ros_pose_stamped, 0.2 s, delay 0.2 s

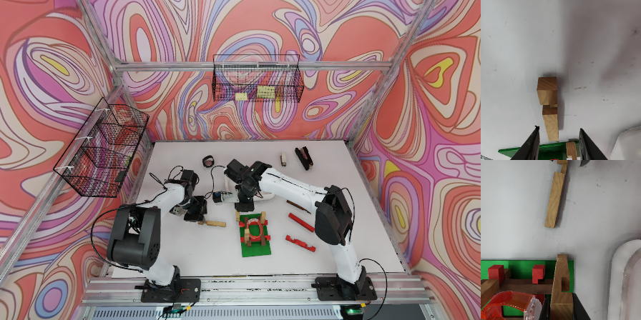R 267 69 118, -3 26 -97, 100 7 -1, 16. L 262 216 52, 1 -31 -95, 99 -13 5, 33. Camera -121 64 885, 64 0 -77, -1 -100 0
right_pose: {position: {x: 0.2671, y: 0.0687, z: 0.1182}, orientation: {x: -0.678, y: -0.724, z: -0.086, w: 0.098}}
right_gripper: {position: 0.0155}
left_pose: {position: {x: 0.2619, y: 0.2155, z: 0.0521}, orientation: {x: 0.744, y: 0.650, z: -0.098, w: 0.121}}
left_gripper: {position: 0.0333}

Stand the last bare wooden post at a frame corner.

right_pose: {position: {x: 0.2649, y: 0.0665, z: 0.1214}, orientation: {x: -0.673, y: -0.728, z: -0.092, w: 0.097}}
right_gripper: {position: 0.0000}
left_pose: {position: {x: 0.2506, y: 0.2100, z: 0.0425}, orientation: {x: 0.738, y: 0.652, z: -0.128, w: 0.116}}
left_gripper: {position: 0.0338}
